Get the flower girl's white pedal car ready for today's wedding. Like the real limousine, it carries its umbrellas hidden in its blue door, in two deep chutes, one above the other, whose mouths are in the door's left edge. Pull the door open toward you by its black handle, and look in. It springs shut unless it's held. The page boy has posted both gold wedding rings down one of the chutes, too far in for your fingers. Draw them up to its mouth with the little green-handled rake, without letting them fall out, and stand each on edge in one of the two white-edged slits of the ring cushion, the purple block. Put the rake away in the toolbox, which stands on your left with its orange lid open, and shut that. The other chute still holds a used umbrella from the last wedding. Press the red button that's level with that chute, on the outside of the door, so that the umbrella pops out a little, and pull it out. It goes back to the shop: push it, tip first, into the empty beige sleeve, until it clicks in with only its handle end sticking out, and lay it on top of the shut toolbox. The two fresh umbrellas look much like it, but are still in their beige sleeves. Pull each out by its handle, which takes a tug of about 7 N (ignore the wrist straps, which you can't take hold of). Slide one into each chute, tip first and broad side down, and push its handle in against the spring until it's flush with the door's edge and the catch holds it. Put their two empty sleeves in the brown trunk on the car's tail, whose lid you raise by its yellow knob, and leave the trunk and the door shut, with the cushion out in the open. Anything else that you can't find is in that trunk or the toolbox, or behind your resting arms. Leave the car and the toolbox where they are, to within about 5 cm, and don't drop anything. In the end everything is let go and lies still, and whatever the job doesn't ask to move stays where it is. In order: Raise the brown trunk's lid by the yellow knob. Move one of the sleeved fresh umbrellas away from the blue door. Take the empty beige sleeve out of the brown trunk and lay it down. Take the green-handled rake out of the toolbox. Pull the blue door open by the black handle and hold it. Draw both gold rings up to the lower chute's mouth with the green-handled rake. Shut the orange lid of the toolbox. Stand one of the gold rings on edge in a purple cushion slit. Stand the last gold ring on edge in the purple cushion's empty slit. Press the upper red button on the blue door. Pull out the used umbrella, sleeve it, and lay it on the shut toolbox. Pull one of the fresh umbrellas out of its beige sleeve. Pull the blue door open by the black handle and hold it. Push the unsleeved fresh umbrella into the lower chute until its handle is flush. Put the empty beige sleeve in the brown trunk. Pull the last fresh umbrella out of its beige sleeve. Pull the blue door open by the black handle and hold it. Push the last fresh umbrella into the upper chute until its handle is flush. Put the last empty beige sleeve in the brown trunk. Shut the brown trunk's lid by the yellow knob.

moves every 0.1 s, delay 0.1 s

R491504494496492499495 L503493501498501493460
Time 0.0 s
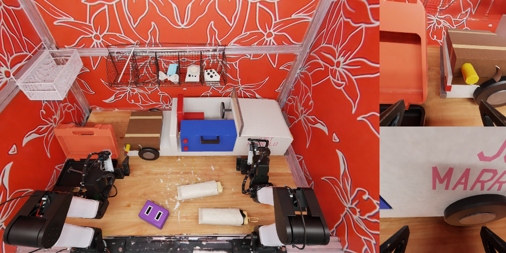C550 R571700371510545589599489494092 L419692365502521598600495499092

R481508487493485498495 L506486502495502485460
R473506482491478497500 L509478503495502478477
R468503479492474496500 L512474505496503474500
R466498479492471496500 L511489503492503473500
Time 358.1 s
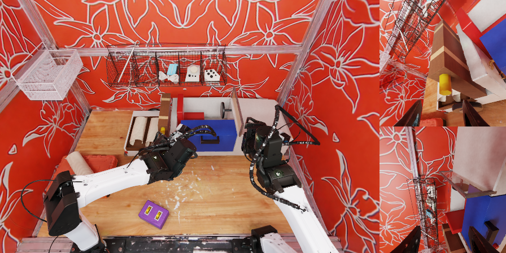C550 R555637364498528596500596472062 L474655367470526592565576500051

L499507524501502501500
L495511531
L490516533499501502500
L493513522
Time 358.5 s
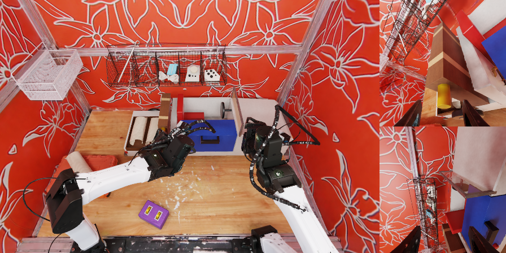C550 R555637364498528596500596472062 L473657373470525592565576500051

L498508512
L500505504500502501495
L499505502500501501495
L499506501499501501490
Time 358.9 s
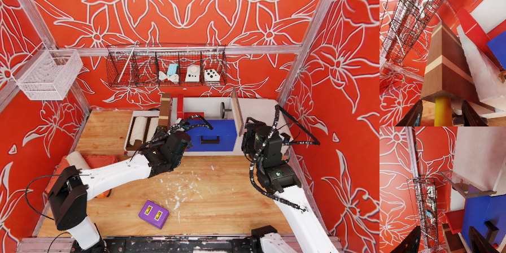C550 R555637364498528596500596472062 L473658377470525592565576500046

L498507501499501501490
L498507502499501502490
L498507501499501501490
L498507501499501501490
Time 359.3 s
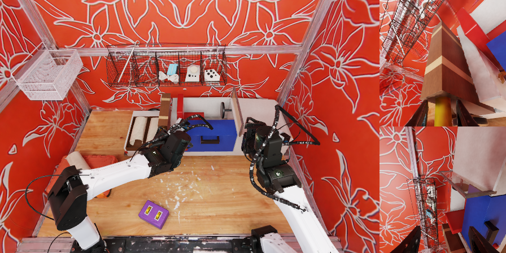C550 R555637364498528596500596472062 L473658377471525592565576500033

L498507501499501501490
L497507501499501501490
L497507501499501501490
L497506501499501501491
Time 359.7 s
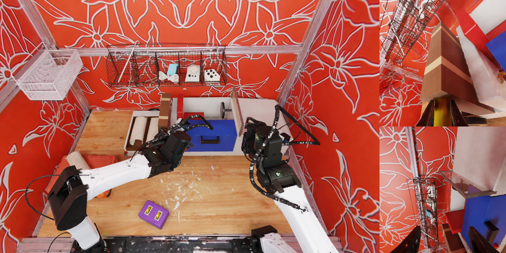C550 R555637364498528596500596472062 L473658377471525592565576500019

L497506501499500502491
L497506501499500502495
L497506501499500502495
L493504500500501496495
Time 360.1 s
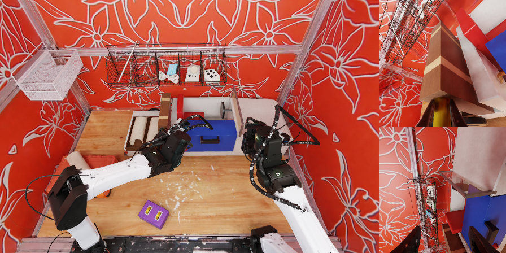C550 R555637364498528596500596472062 L473658377471525592565576499018

L488501499500501489505
L484499499500501484500
L482497498500501480500
L478498498500502476500
